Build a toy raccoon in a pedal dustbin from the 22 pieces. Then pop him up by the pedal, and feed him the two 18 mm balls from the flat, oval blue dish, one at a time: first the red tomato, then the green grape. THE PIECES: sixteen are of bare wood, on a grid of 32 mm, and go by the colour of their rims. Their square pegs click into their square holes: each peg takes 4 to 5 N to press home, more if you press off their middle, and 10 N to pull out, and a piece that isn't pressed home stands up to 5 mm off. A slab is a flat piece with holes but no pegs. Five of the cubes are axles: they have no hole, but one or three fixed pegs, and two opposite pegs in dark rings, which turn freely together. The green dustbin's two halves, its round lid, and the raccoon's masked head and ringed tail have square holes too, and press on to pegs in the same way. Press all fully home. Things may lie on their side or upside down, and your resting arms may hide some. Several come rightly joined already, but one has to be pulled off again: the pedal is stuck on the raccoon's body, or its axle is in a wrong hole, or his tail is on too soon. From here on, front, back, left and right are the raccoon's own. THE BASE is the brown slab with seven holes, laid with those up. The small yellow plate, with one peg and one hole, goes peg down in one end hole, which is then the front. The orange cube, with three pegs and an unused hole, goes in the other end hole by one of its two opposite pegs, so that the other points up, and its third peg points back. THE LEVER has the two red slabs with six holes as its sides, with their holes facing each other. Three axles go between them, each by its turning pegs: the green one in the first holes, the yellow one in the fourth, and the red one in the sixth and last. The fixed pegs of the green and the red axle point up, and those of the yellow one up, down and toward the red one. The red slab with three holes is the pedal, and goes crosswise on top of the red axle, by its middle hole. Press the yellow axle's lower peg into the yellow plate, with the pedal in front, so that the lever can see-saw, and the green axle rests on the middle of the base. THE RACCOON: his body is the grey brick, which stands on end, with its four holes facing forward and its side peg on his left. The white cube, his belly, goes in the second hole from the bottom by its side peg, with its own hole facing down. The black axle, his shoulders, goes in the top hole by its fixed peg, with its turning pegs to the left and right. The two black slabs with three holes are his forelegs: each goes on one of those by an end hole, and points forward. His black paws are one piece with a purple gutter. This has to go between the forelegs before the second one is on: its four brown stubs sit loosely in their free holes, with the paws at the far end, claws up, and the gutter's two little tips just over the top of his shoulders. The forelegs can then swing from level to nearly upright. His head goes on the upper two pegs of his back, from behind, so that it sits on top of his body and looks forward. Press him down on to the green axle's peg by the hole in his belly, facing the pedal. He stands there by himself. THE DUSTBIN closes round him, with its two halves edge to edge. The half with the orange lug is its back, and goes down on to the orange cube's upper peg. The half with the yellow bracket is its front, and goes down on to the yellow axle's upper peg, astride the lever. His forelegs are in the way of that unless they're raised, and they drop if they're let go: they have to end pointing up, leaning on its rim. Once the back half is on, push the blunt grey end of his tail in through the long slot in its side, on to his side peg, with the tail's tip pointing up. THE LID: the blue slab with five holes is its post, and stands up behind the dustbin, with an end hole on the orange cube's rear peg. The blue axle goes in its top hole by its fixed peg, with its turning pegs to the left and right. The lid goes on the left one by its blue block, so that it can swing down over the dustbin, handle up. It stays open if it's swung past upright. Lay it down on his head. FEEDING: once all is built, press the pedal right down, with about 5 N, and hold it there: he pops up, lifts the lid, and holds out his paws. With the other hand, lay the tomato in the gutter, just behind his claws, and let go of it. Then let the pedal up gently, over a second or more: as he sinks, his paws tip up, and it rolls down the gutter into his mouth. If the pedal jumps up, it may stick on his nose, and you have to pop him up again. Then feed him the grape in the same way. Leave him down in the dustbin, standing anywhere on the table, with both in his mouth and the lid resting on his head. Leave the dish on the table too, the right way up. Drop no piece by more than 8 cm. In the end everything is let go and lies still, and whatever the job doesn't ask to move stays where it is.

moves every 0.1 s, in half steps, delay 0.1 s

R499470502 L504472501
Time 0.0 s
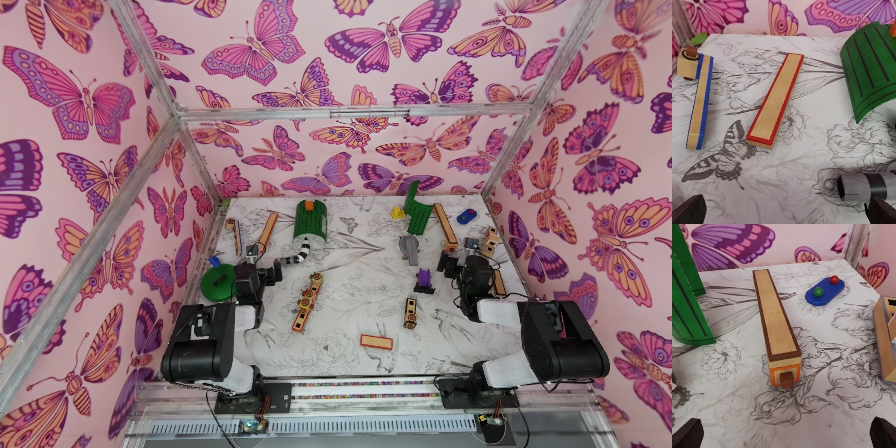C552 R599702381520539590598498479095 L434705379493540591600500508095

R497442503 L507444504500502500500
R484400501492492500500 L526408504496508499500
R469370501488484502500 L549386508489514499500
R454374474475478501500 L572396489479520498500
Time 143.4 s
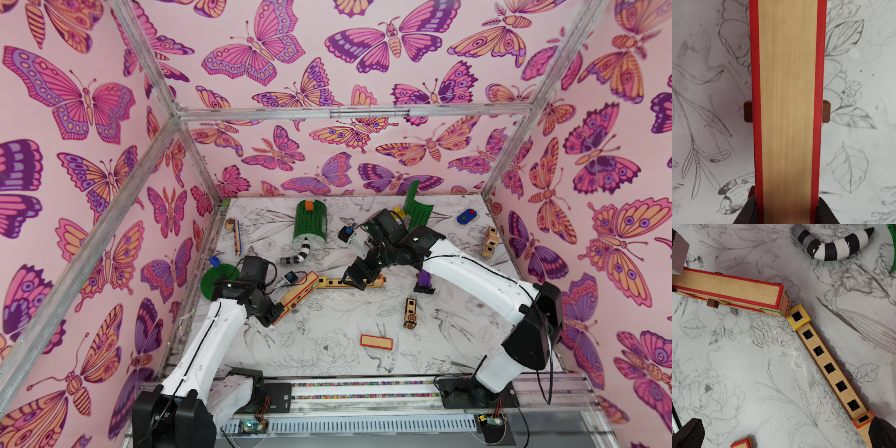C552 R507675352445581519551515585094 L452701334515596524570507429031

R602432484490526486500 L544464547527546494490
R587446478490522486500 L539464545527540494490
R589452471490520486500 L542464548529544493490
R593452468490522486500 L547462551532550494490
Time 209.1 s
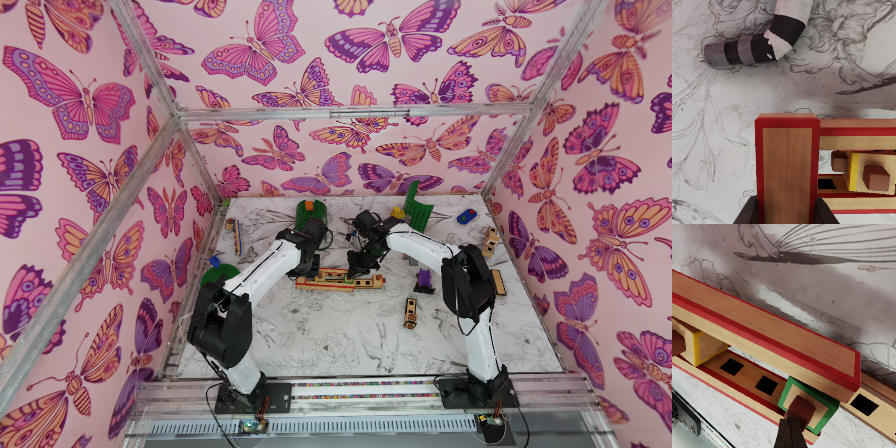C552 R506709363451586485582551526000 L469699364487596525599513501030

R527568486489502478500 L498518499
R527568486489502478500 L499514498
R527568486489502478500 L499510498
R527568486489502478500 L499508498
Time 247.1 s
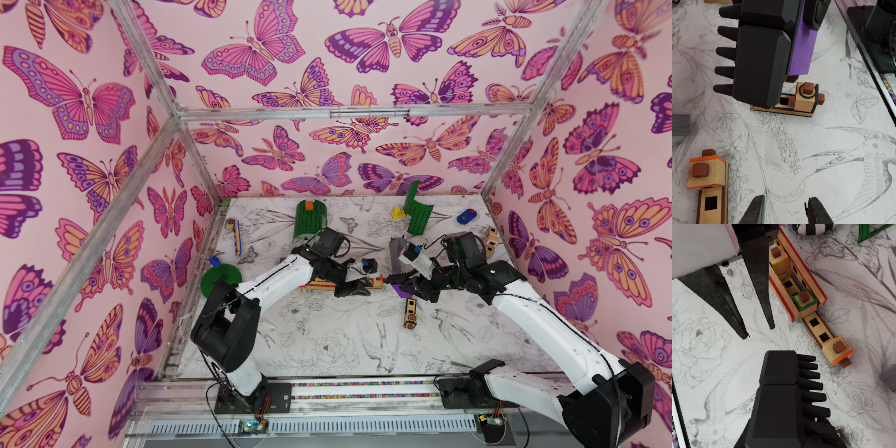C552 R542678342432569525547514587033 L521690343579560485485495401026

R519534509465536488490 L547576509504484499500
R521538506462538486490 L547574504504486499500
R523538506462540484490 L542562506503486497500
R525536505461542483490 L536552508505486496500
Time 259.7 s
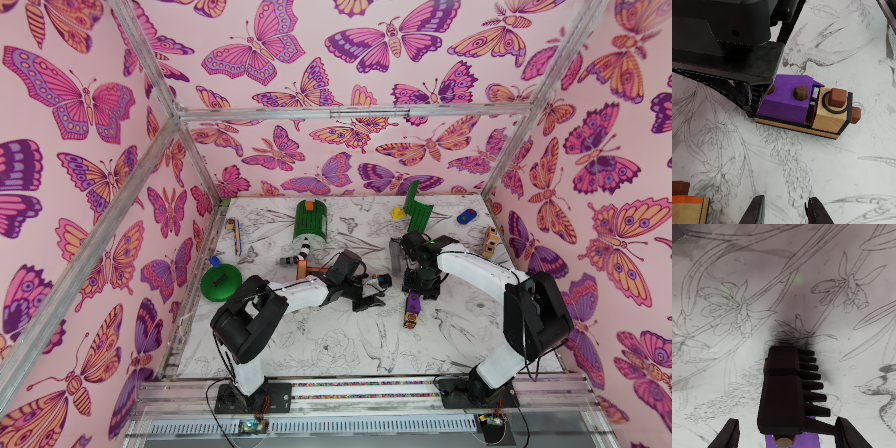C552 R560709348498600498596501472054 L534706342582557496496499400026

R574422523512488534500
R557440516514482531500
R553450517519478528500
R557452522524478524500
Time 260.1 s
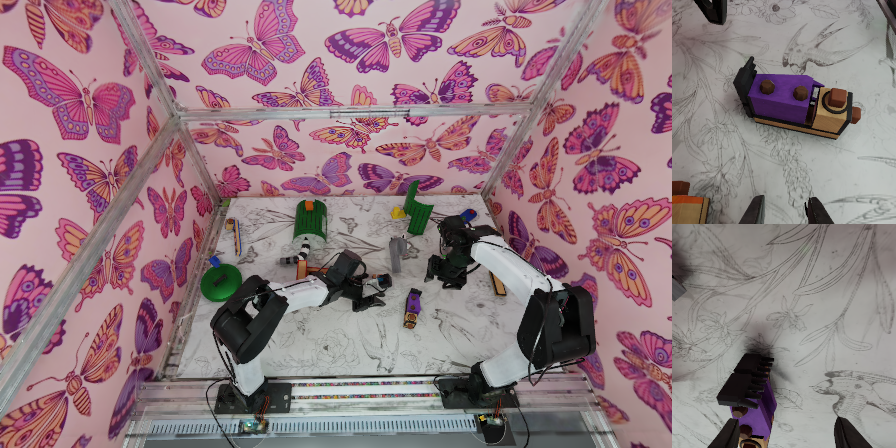C552 R573701352484599502594515471054 L534706342582557496496499400026

R560450526529480520500
R566464526529482512500
R568476525528482502500
R570488525526484496500
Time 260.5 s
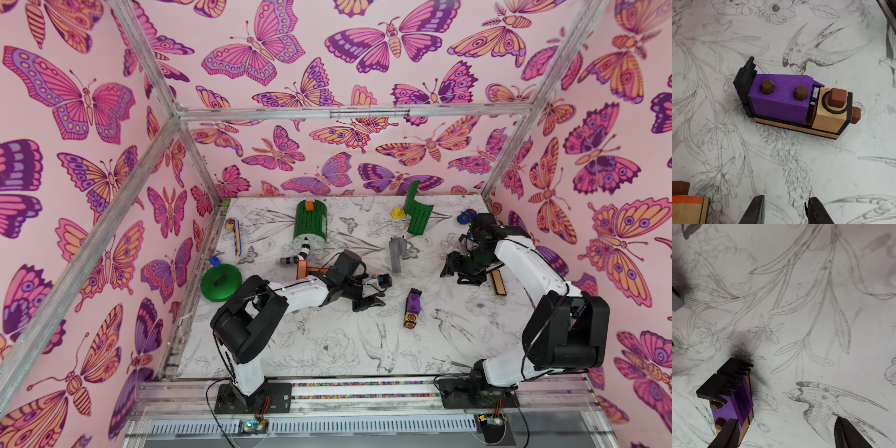C552 R585698355477597509594525476054 L534706342582557496496499400026

R575494521524486490500
R581502517523488487500
R581506513521488485500
R586508509519490482500
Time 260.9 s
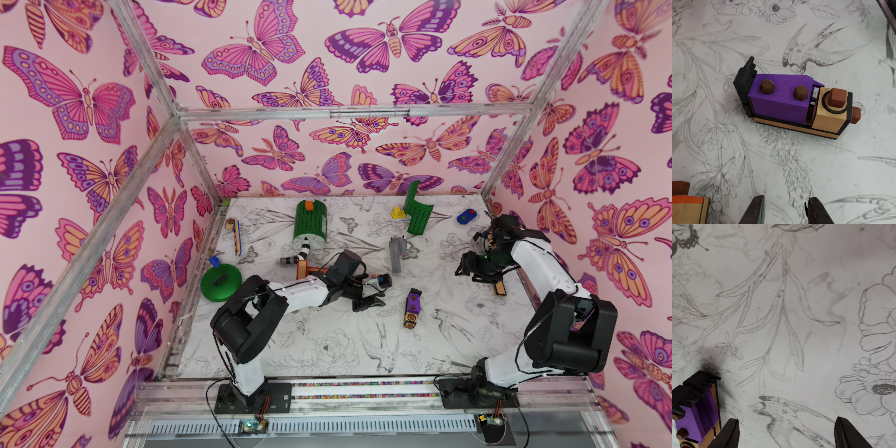C552 R598699357479597516595524481054 L534706342582557496496499400026

R590508508518490478500
R581506507514490479500
R582506502514492479500
R585510497512492478500
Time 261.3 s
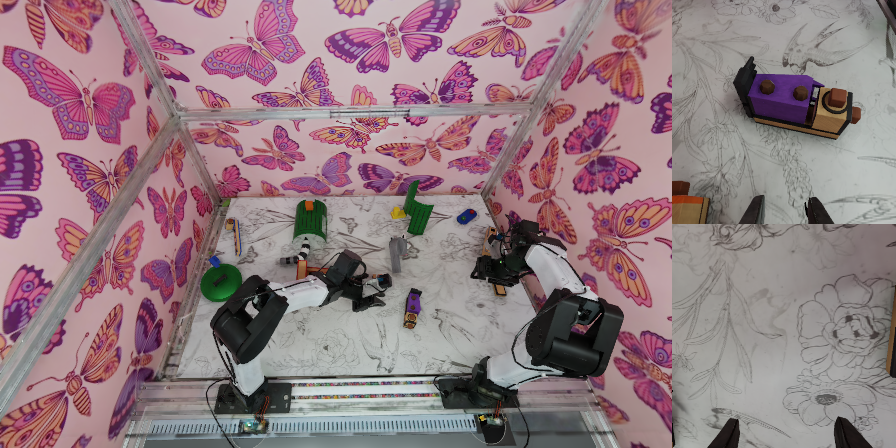C552 R609701357486597520597518483054 L534706342582557496496499400026

R570510495509492483500
R569510494507492481500
R565510495507492481500
R553510496505494484500
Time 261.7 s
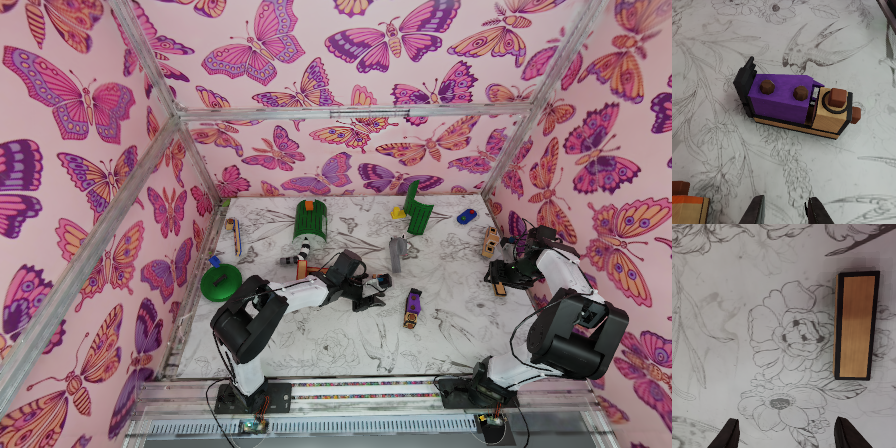C552 R622703355494597524598510486054 L534706342582557496496499400026

R549516496504496486500
R542518500505494488500
R542520500503496489500
R534520502503496491500
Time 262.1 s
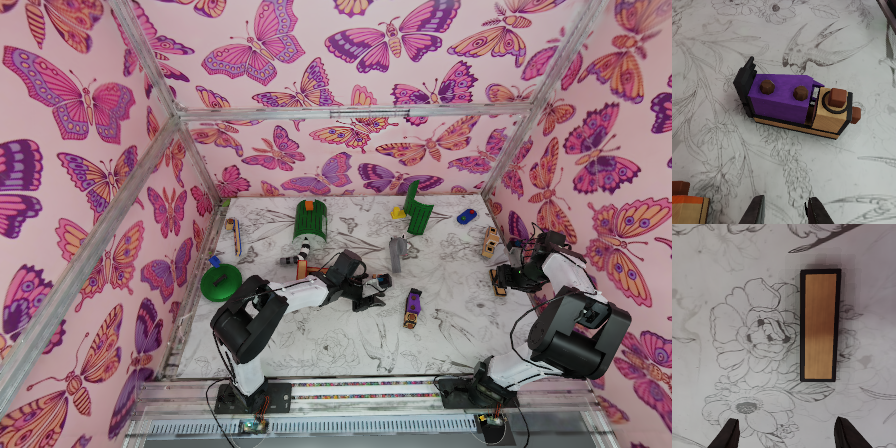C552 R627706353498597524599505487054 L534706342582557496496499400026

R527518506504498493500
R521516506504498493500
R519516507505498494500
R514510506505498494500
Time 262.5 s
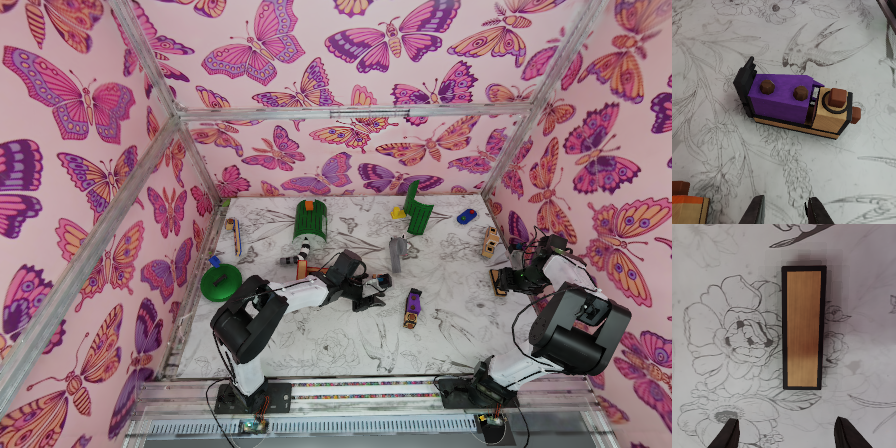C552 R631710353500597524599503488054 L534706342582557496496499400026

R514510506503500495500
R512510507
R512512507
R510510505
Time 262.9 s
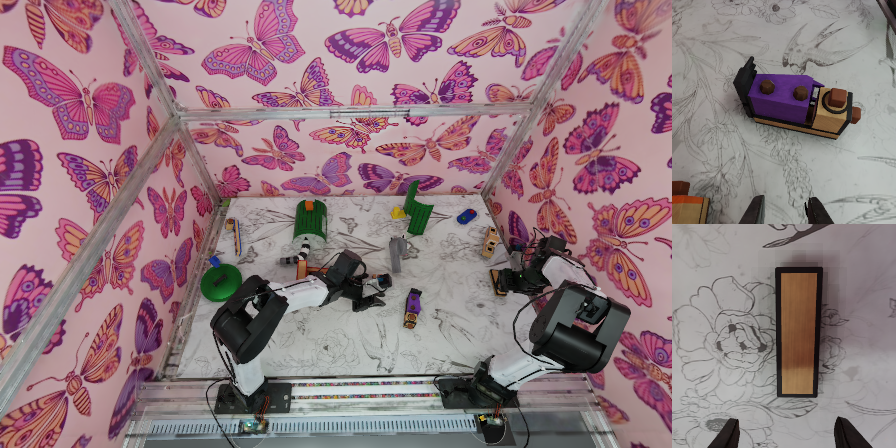C552 R632712353501597524599502488054 L534706342582557496496499400026

R510504505
R510500505
R509498503
R507498504
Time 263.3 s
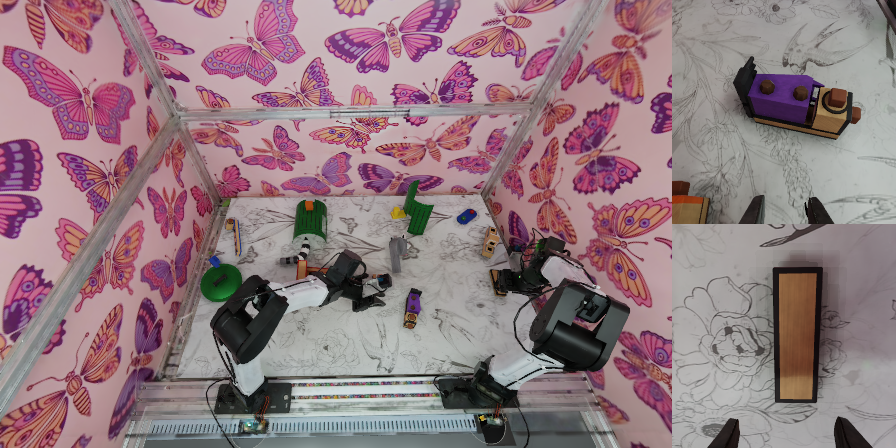C552 R632713354501597524599502488054 L534706342582557496496499400026

R507498504
R507498504
R507498504
R507498504
R507500502
R506500500
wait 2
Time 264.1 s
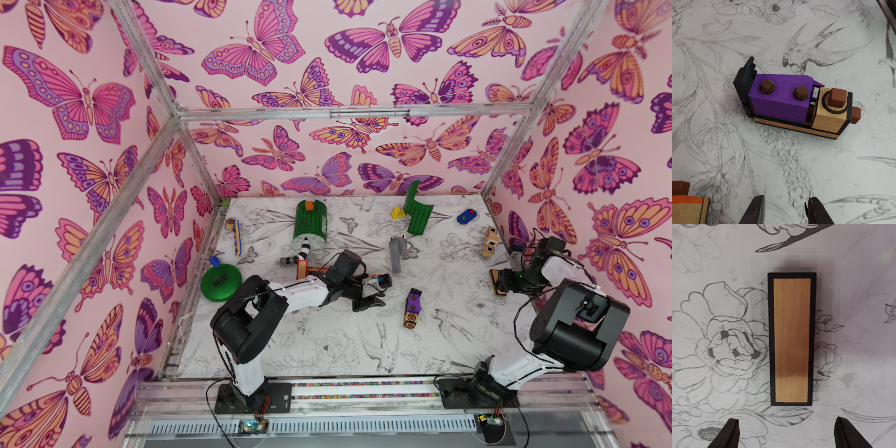C552 R633712354502597525599501488054 L534706342582557496496499400026

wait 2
R503516503
R507530508
R507532508
R505530511
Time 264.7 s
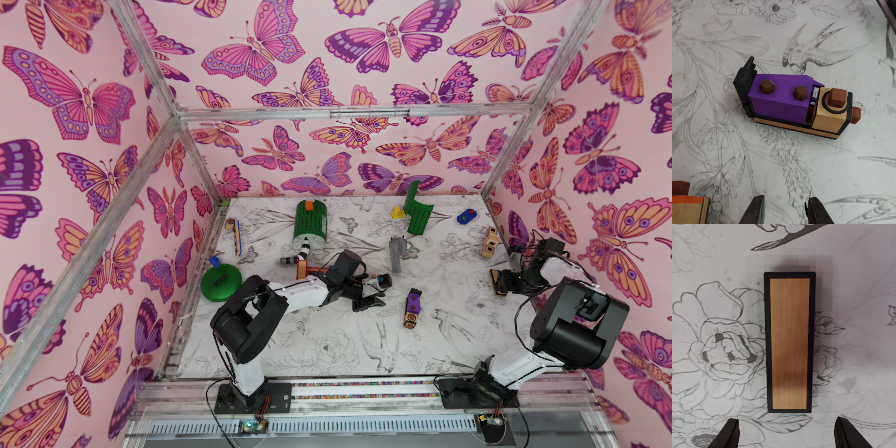C552 R633715354502597524599501488054 L534706342582557496496499400026

R502522514
R502518514
R500518513502498499500
R499514509
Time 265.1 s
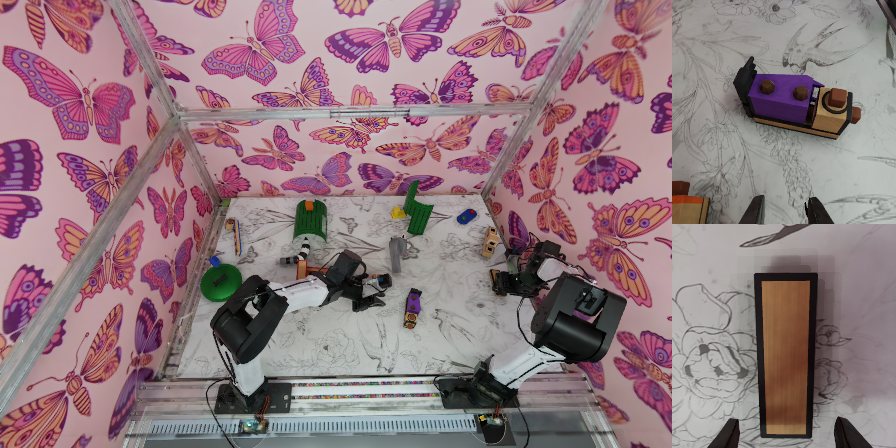C552 R634719355502597524599501488054 L534706342582557496496499400026

R499514509
R497514509
R497518509
R496514507
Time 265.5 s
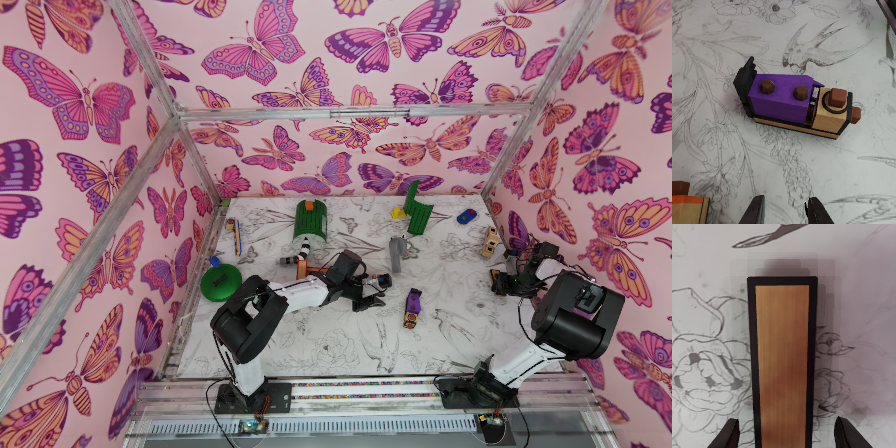C552 R635721356502597524599501488054 L534706342582557496496499400026

R495508506
R496502507
R495500506
R495500506
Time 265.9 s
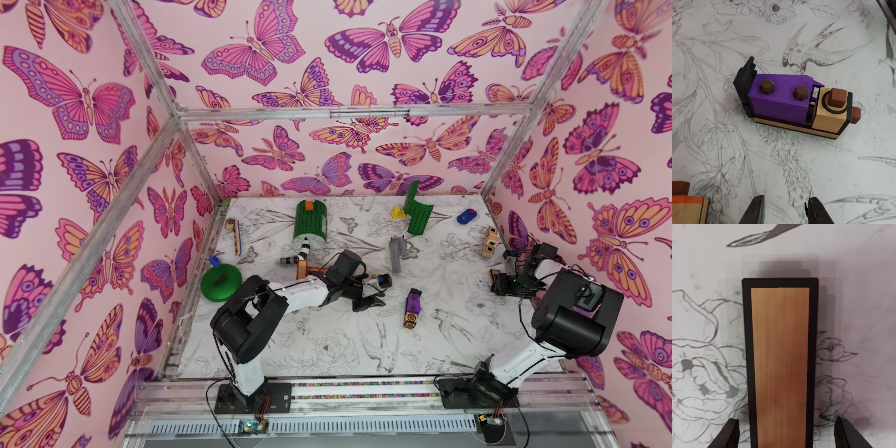C552 R635723356502597524599501488054 L534706342582557496496499400026

R495500504
R495500504
R495500504
R495500504
R495500504
R495500504
R495500504
R495500504
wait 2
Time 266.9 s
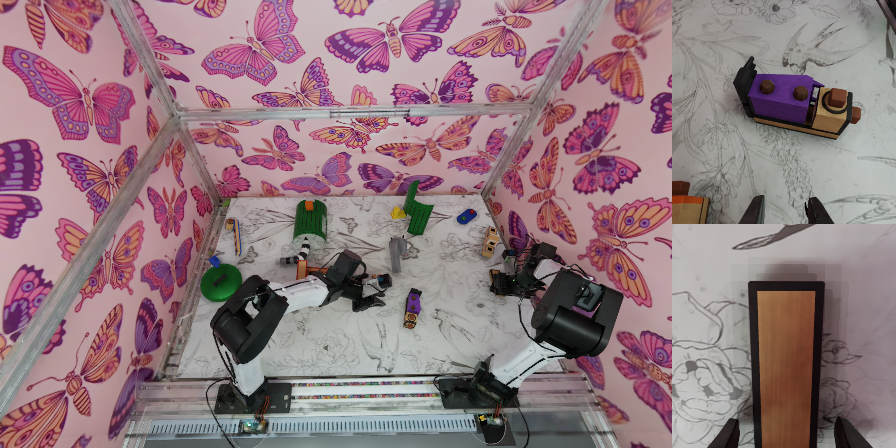C552 R634723356502597525599501489054 L534706342582557496496499400026

hold
hold
R501500502500500500460
R501500502500500500460
R501500502502500499464
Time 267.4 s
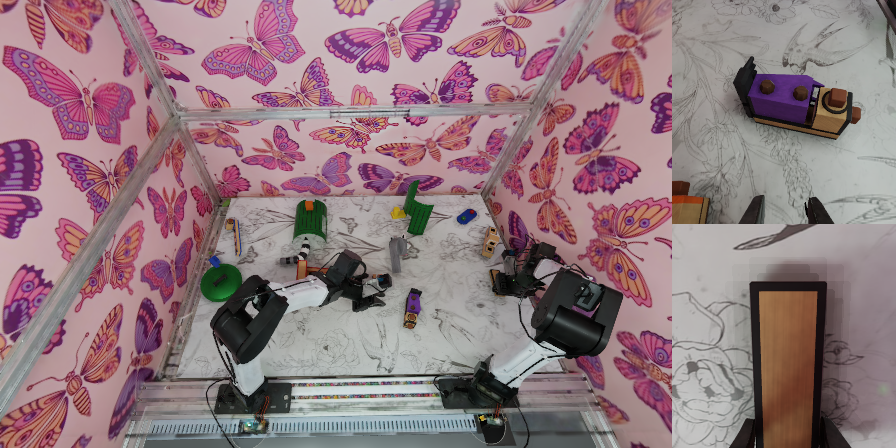C552 R634723357502597524599501489034 L534706342582557496496499400026

R502500501502500499470
R501500502500500500470
R500500500500500500470
hold
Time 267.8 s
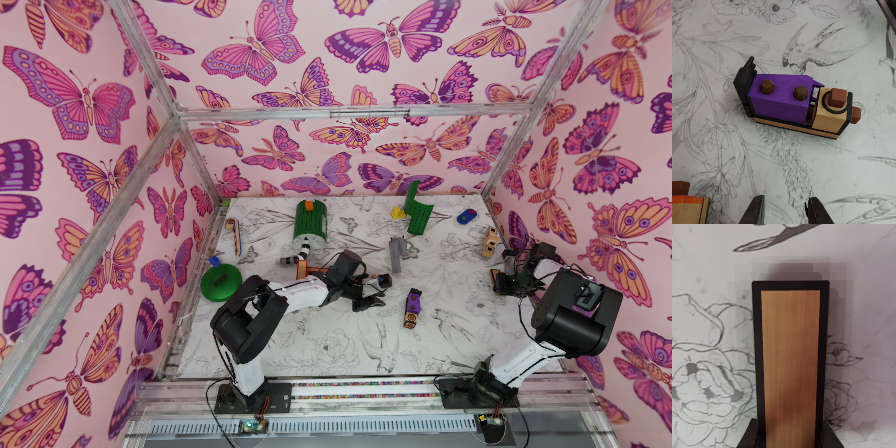C552 R634723357502597525599501489031 L534706342582557496496499400026

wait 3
R496476501 L481492520497490503500
R491454505 L464482538495478506500
R471432509498502501490 L445470552492468509500
R455414516 L431458563493460511500
R456418513 L439460554495464510500
R446430508500506500490 L441464547493464511500
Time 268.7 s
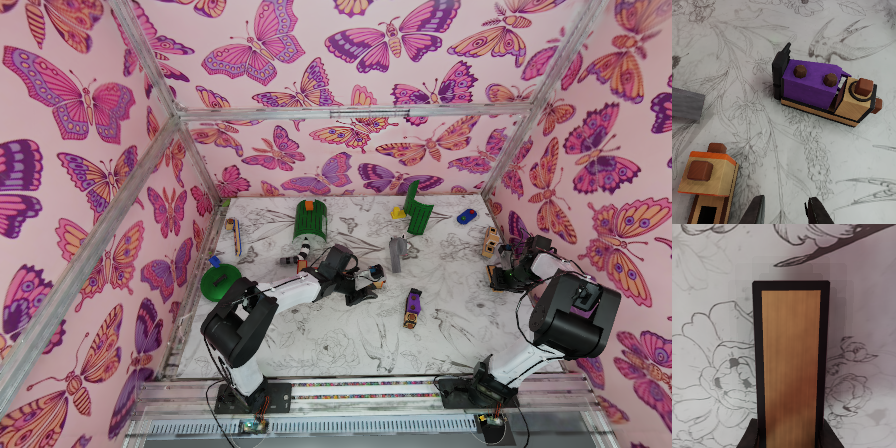C552 R630718358501597523599502489031 L528703347580560503507496400026

R438446502496508501490 L438466544493464511500
R430452503494510502490 L435464547493462511500
R423450502496510499490 L430458546495460510500
R427448501498512499490 L428456545493460511500
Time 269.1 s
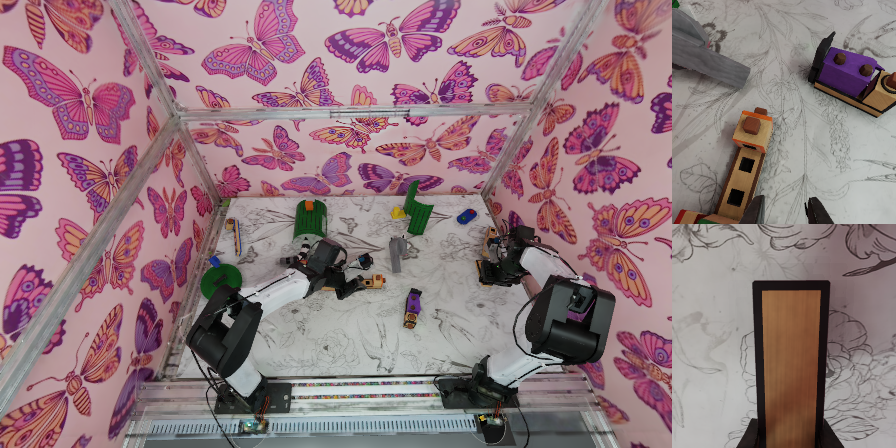C552 R617712360499598520599503490031 L517699354575565516526494404026

R429448499499512498490 L429458541493462511500
R429450494501514498490 L423460536493460511500
R429450488501514496490 L421462530493460511500
R431450487501514496490 L420464526493460511500
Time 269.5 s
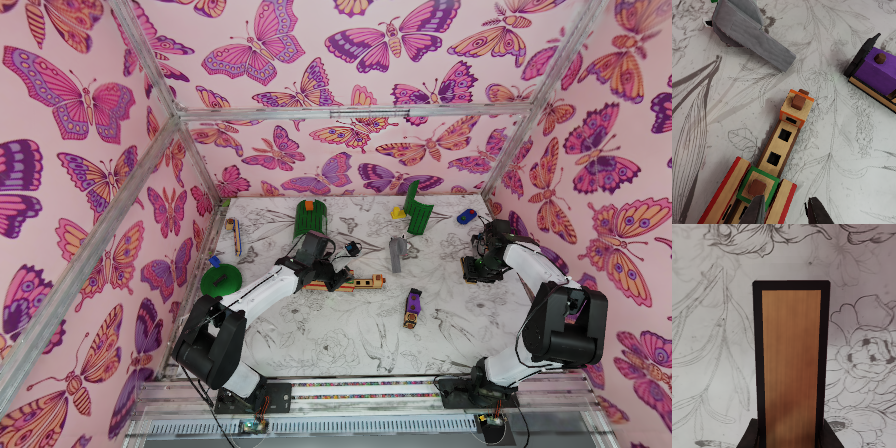C552 R603708360499598517599503489031 L507694359568568526543492410026

R432450483501514496490 L420462525493460511500
R433452479503516495490 L417462521492460509500
R434454476503516495490 L417462517494460508500
R434456470505516494490 L416462513494460508500
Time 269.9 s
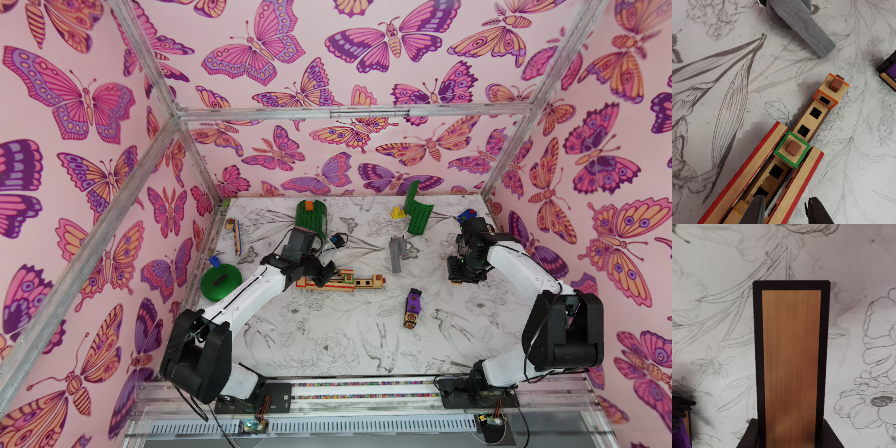C552 R589704358500599515599502487031 L496690362559572535558491419026

R438462467505516494490 L417462509494460508500
R441464466506516494490 L416462507494460508500
R442470459506516494490 L413462502494458508500
R444474452506516494490 L409462496495456510500
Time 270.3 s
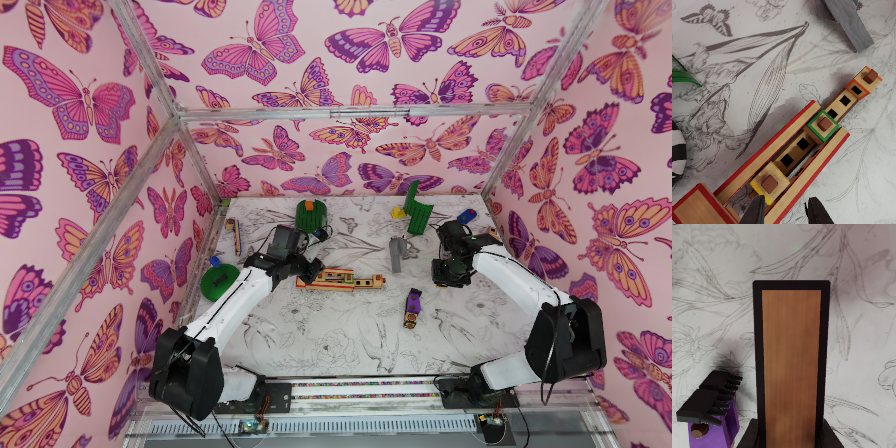C552 R576701353502599515599500485031 L484685362550575543572492431026

R455480455506516494490 L417464494494460508500
R461484449506516494490 L413464489494458508500
R465488448506518494490 L409466484494456508500
R476488455506516494490 L422472484494462508500
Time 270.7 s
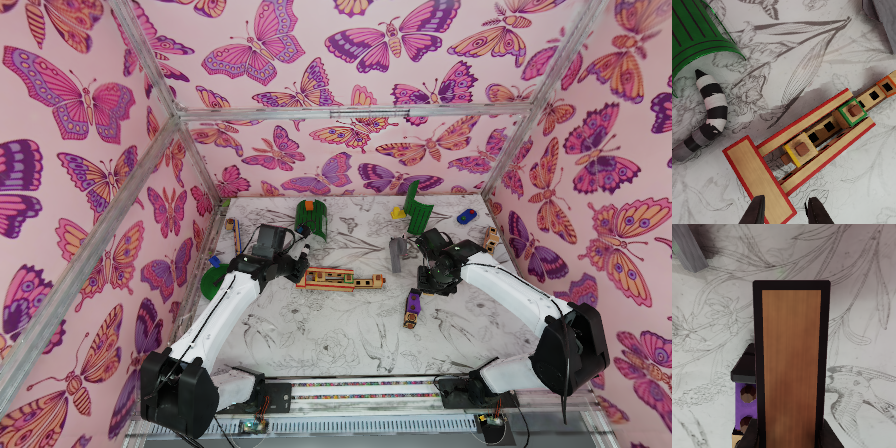C552 R565699346503598517598500482031 L472681361538578549584493446026

R477488453509516495490 L421470480494460508500
R479488450511516495490 L417468475494458508500
R475492447511512496490 L413468470496456507500
R482494453514512498490 L419468468496458507500
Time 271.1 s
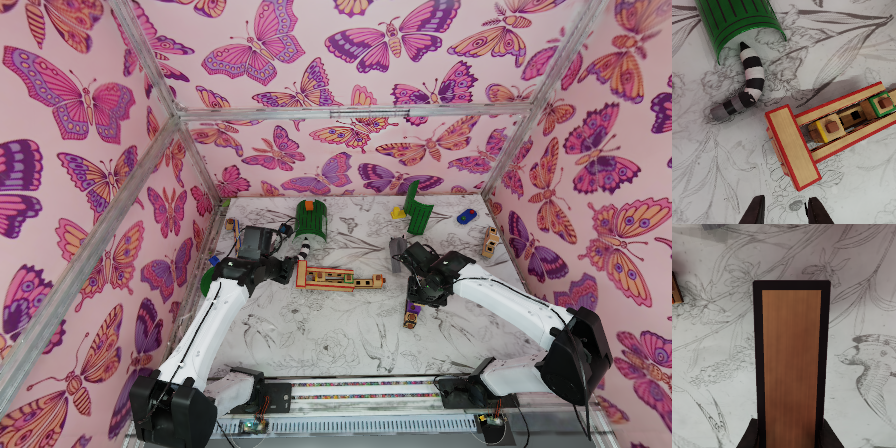C552 R557699338504598519598500480031 L461678358527581553593494463026

R498496471511514496490 L441476476498470507500
R505502484512512498490 L450480480498472507500
R508506491513510500490 L454484480497476505500
R508508493515506502490 L454482480497476505500
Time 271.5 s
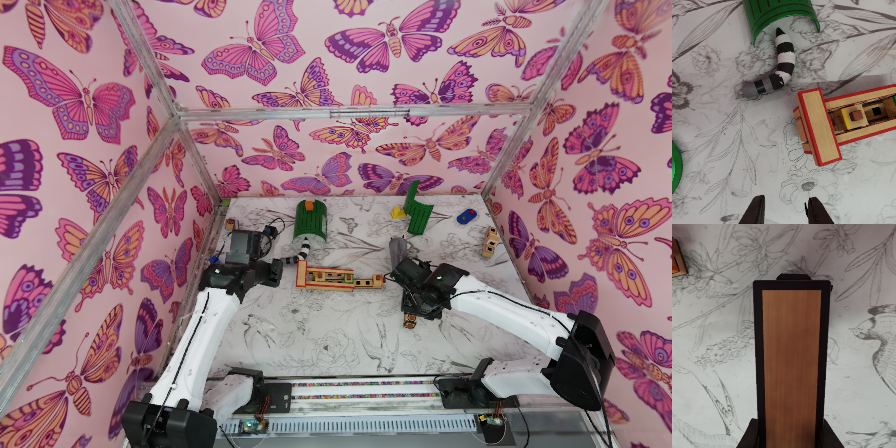C552 R554701332505598521597500477031 L454675354518582555597496475026

R504502499516504504490 L457480484499478504500
R502498508516504504490 L464480486499480504500
R504496511514504504490 L469482487501482504500
R505498509513502502490 L469482488502484506500
